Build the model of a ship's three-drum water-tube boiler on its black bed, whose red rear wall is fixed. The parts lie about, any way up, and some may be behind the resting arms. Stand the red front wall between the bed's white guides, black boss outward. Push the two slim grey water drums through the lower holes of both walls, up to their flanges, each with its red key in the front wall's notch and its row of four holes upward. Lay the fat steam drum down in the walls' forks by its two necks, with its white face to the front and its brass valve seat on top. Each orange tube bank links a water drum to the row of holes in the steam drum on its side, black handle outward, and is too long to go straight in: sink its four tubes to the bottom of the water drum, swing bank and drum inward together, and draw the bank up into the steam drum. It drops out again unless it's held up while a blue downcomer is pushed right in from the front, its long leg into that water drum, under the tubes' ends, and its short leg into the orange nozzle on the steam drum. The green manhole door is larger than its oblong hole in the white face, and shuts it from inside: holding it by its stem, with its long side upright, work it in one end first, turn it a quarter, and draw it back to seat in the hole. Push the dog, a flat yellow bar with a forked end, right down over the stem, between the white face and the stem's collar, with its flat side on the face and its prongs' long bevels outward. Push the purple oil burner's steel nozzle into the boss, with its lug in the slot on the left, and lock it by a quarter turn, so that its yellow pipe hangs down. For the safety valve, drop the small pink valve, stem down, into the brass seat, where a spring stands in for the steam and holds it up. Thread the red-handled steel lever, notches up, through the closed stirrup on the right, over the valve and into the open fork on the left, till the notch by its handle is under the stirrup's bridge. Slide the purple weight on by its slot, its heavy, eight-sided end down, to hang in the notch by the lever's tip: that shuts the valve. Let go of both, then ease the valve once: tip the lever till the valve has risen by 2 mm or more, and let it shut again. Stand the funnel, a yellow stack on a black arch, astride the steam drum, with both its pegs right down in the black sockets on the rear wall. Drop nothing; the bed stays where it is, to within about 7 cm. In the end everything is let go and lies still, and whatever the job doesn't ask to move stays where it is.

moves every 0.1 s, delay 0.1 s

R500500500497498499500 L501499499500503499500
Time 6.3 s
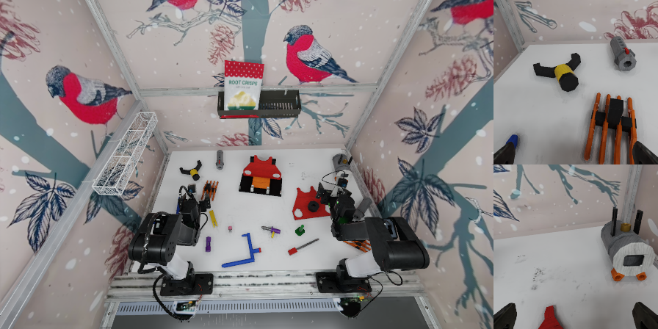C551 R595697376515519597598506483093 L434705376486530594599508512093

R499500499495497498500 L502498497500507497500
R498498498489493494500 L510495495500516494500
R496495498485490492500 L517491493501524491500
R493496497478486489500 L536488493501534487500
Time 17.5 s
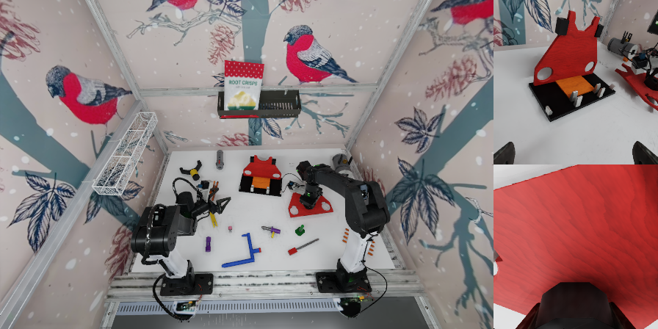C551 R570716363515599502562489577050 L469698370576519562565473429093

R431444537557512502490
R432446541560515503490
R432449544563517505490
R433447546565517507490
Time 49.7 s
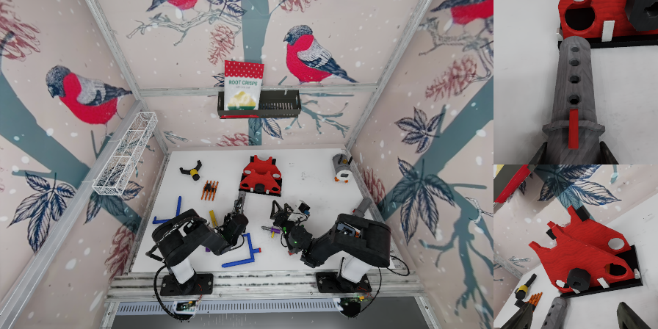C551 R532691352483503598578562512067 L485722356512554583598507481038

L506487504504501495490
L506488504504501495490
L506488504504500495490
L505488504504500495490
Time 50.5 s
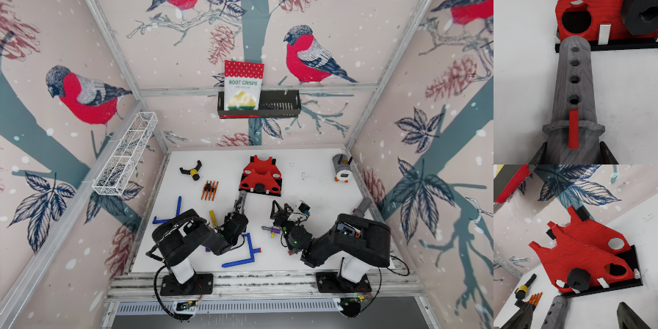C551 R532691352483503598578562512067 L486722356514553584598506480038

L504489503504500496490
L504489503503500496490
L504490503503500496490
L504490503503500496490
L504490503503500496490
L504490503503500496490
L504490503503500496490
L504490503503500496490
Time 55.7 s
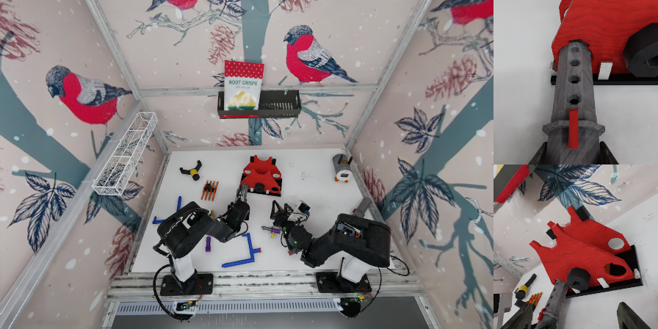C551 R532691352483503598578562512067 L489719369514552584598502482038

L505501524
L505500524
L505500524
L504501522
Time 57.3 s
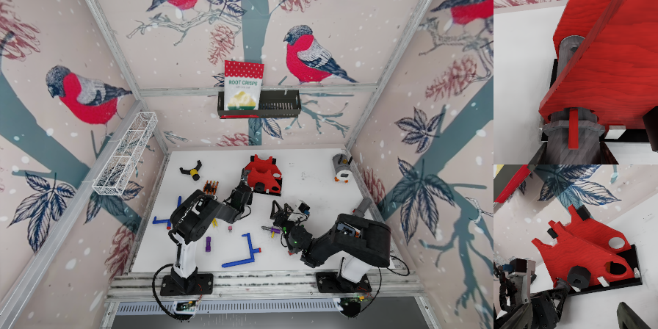C551 R532691352483503598578562512067 L493719388514552584598504481038

L501501504
L501501504
L501501505
L501501502500500499490
L500501499500500500490
L500501499500500500514
L500501499500500500510
L500501500500500500508
hold
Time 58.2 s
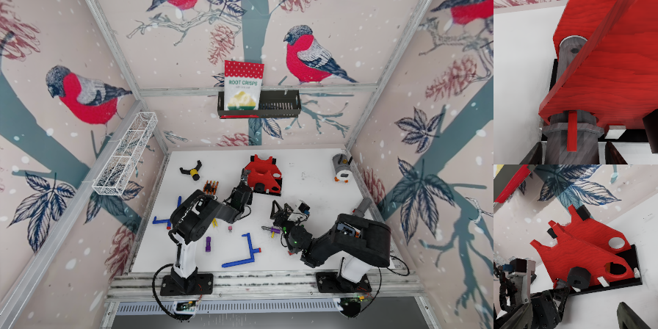C551 R532691352483503598578562512067 L493719388514552584598504481048

hold
hold
L500501499500500500477
L500501499500500500477
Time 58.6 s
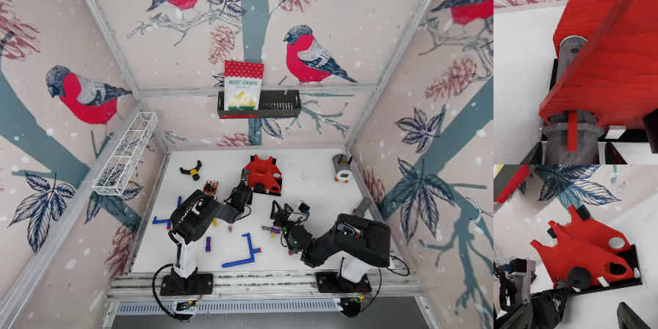C551 R532691352483503598578562512067 L493719388514552584598504481043

L500501499500500500488
L500501500500500500489
L500501499500500500489
hold
L500501502
L500501505500501499490
L501501507
L501501509
L501502508
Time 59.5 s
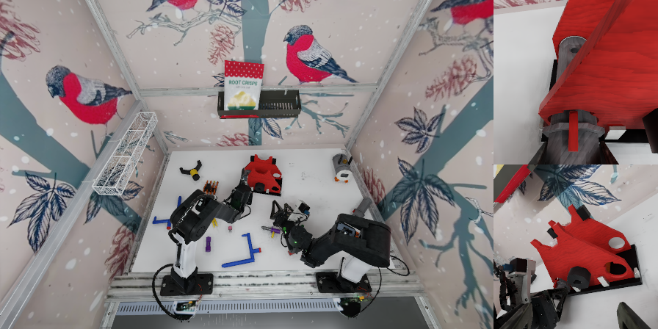C551 R532691352483503598578562512067 L493719388514552584598504481038

L501502507
L501502506
L500502505
L501502505
L501502505
L500502505
L500502505
L500501502
L500500500500500500490
L500501500500500500514
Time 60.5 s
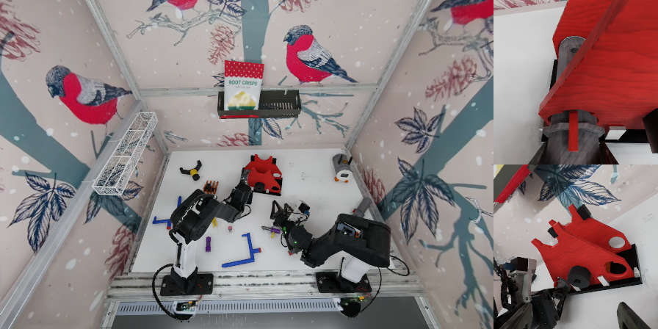C551 R532691352483503598578562512067 L494719389515552584598504480038

L500500500500500500510
L500501500500500500507
hold
hold
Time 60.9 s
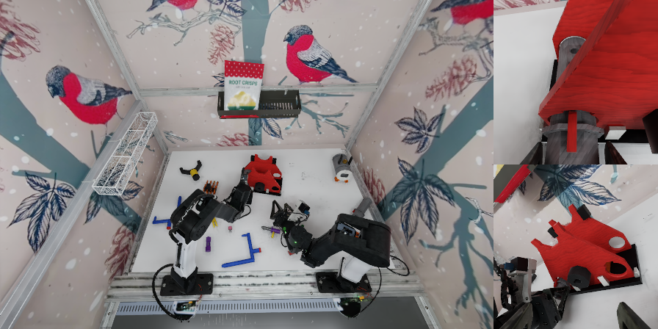C551 R532691352483503598578562512067 L494719389514552584598504480048

hold
L500500500500500500478
L500500500500500500478
L500501500500500500488
L500501500500500500489
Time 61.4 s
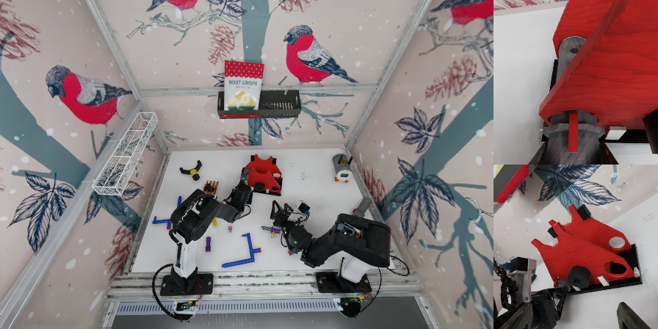C551 R532691352483503598578562512067 L493718389514552584598504480038

L500501500500500500489
hold
L500500502
L501500505499501499490
L501500507499501498490
L501500509498501497490
L501500508498501498490
L501500507
L501501505
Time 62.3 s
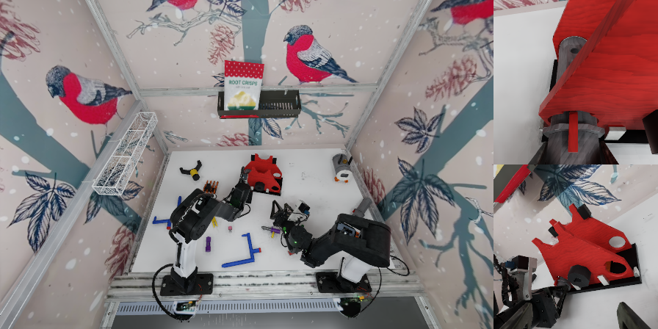C551 R532691352483503598578562512067 L494718390516553584598504479038

L501501504
L500501504
L500501505
L500501504
L500501504
L499501500
L498501497
L498501492499501498490
L497501488
L497501489
L498500491
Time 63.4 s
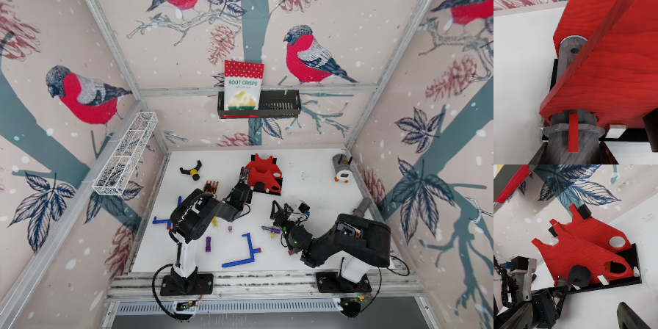C551 R532691352483503598578562512067 L493719390516552584598504479038

L499500496
L500500499
L500500502
L501500506
L502500508
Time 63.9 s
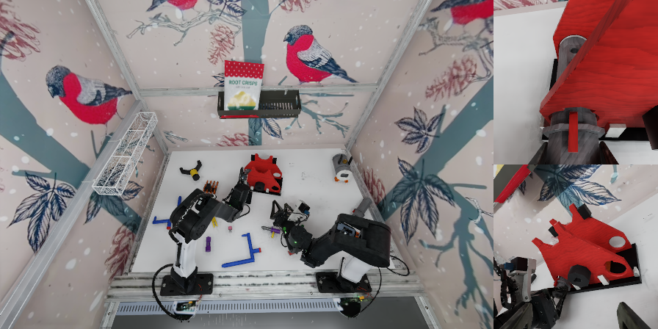C551 R532691352483503598578562512067 L493719390517552584598503478038

L503500509
L502501506
L501500503
hold
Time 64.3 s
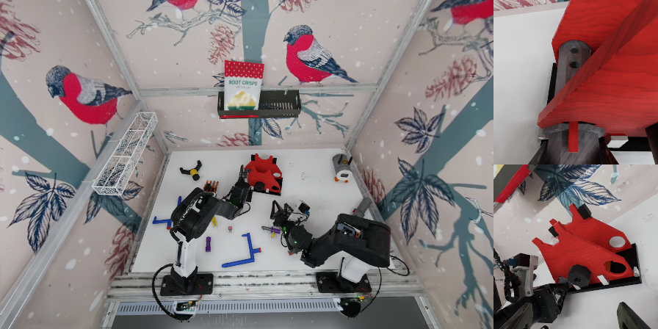C551 R532691352483503598578562512067 L494718392517553583598503478038

hold
R507499500499502497500 L500497502
R515498499498504495500 L500493503501500500490
R529495497495507490500 L500493503501500500514
R542494496493511487500 L500493503501500500508
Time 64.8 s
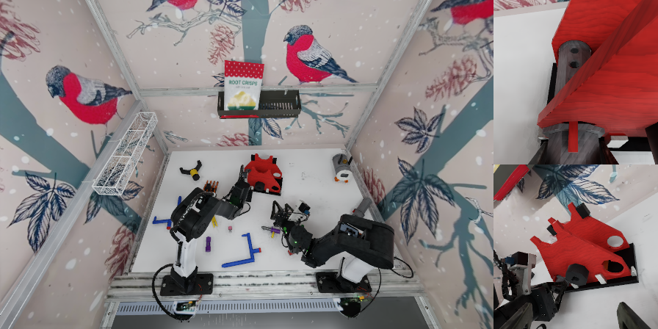C551 R533691352483505598579560511067 L494718392517553583598503478039

R553498496490514483500 L498489495501500499506
R558508496487515479500 L497486486
R561518495482516477500 L495479477500499495500
R563524493479516476500 L494473469500499491500
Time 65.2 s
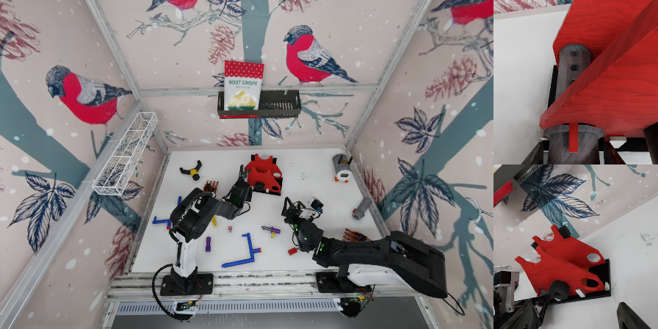C551 R547684351495511599584554498067 L493717391517552584598502478046

R570525491475517476508 L493467465499498478500
R575522490473518478508 L493465461499498466500
R581523488470519481511 L493467460498498456511
R582528485467517484507 L495467463499498450511
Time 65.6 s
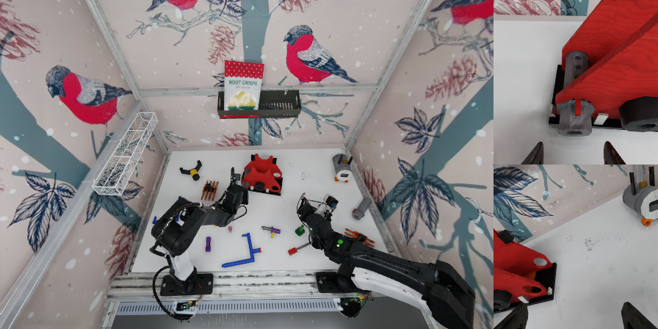C551 R568687350518529594589536472076 L490707381525548584597484480048

R577532483466515489509 L496469470499498450510
R569531483467512493505 L498469473500499452500
R557528485470509498500 L501471478501500458500
R550524488474507502500 L501471480502500463500
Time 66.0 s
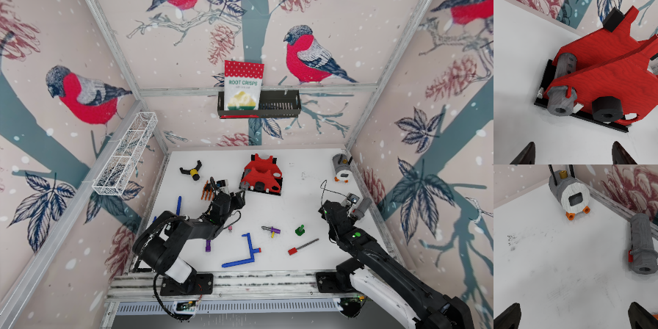C551 R593694346541550576582517445086 L486701373537538585584448486060

R542522492478505505500 L502475485502501471500
R537519495481504506500 L501478487502501477500
R529513500486502507500 L501483492502501485500
R525509502490501506500 L501488493501501490500
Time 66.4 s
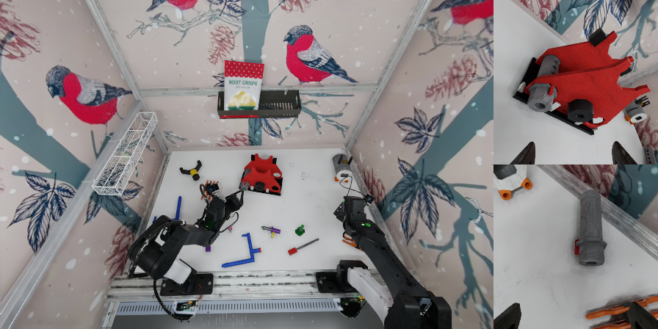C551 R612704341549570552571503430086 L486696369545526585566426487060

R518505505495499505500 L500492494501501494500
R514503507498499503500 L500495494501501496500
R512506514 L500496494501501497500
R513509521503498500500 L500497494
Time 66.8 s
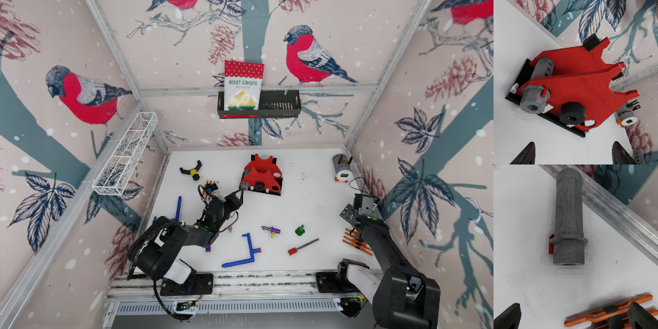C551 R620710338545580540568498427086 L486694369546522586561422487060

R512508522504498499500 L500498494
R511506520505498498500 L499499494
R507499515506498498500 L499499494
R505497510505499498500 L500499494
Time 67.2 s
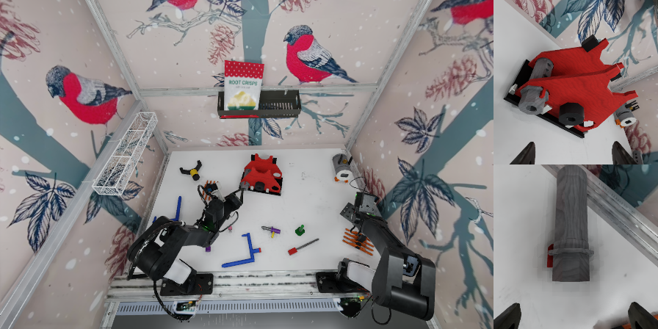C551 R623715343544580540569498427086 L486693369546522586561422487060

R503496506504499499500 L500500494
R502498503 L499499494
R502499502 L499500494
R501499501 L499500493
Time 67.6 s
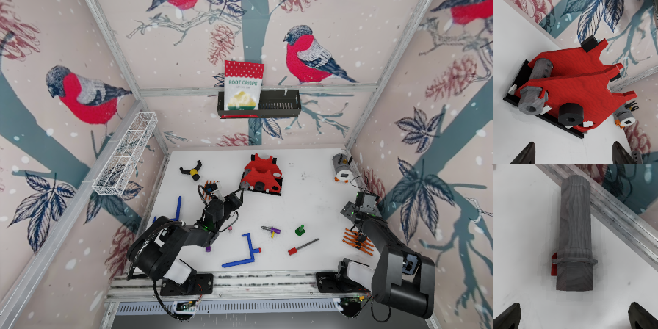C551 R623714344544579542569500428086 L486693369547521586561422486060

R502498501 L499500494
R502498501 L500500494
R502498501 L500499494
R502498501 L500499494
R502498502 L500499494
R501498501 L500499494
L500500494
L500499494
L501498496
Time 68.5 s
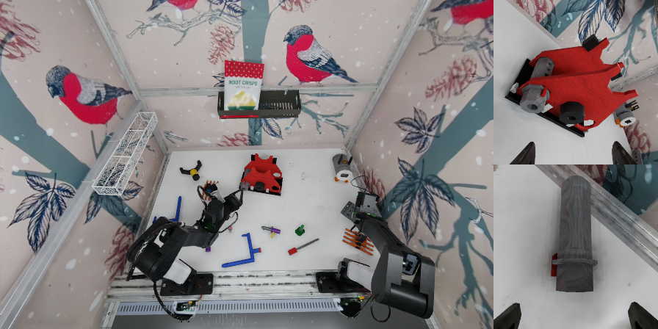C551 R623714344544579543569500428086 L486694368546522586561422487060

L501497497
L501498497
R501498501 L502498497
R501498501 L501499497
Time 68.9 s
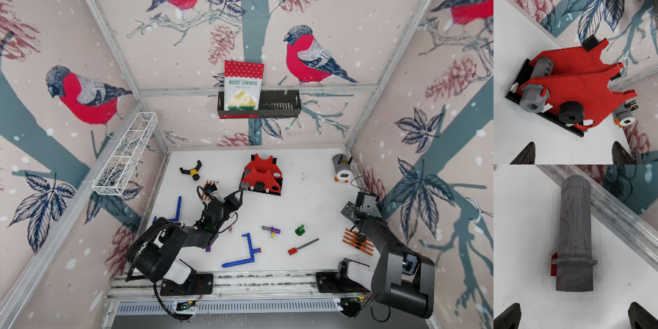C551 R623714344544579543569500428086 L486693368547522586560421487060

L501499497
L501499497
L501499498
L501499498
L501499498
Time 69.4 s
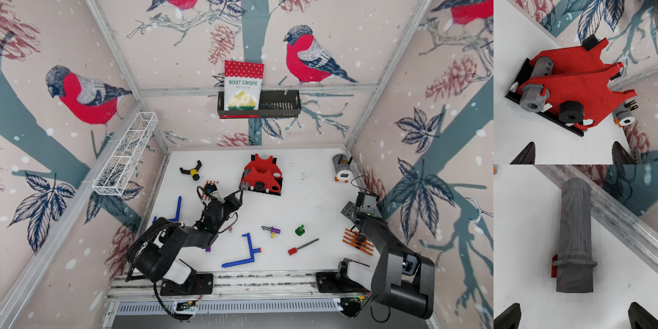C551 R624714344545578543569500428086 L486693368547521586560421487060

L501499498
R501507503 L501499498
R503513506499501500500 L501499499
R505519509 L501499499
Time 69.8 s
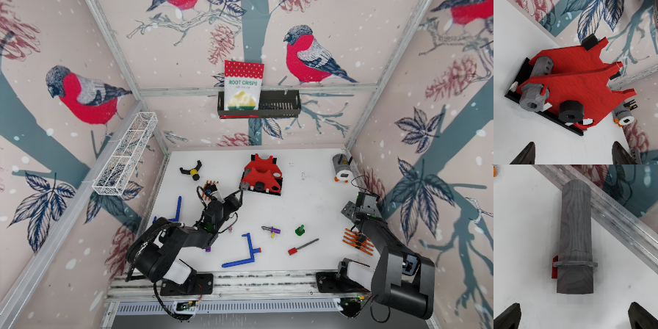C551 R624714345545578544569501428086 L486693367547521586560421487060

R506520510
R508517510
R509514511
R509512510
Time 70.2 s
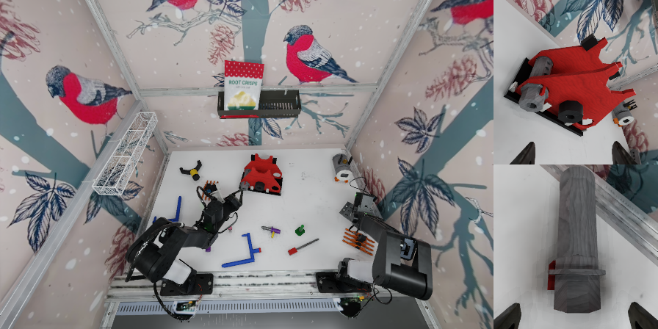C551 R626721347545579542569499427086 L486693367547521586560421486060

R507511510
R504508507
R502505505
R501503503
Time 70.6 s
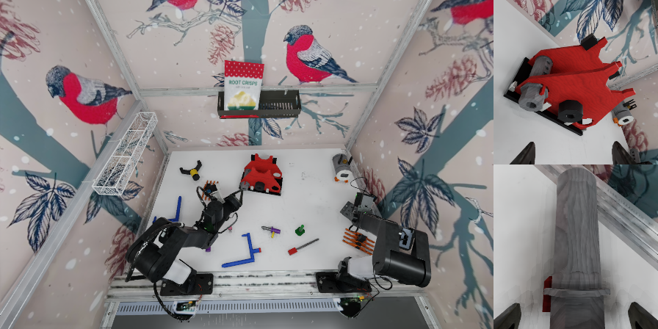C551 R628723349545578542569500427086 L486693367547521585560421486060

R500503501
R499504500
R499505499
R499505499
R499505499
R499505499
R499505499
R499504499
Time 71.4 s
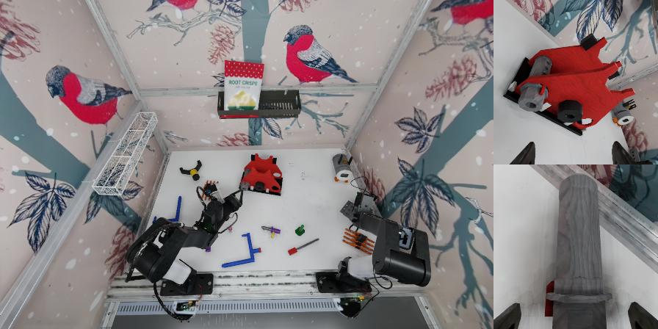C551 R628723350546578543569500427086 L486693367548521585560421486060

R499503499
hold
hold
R500501500499501500460
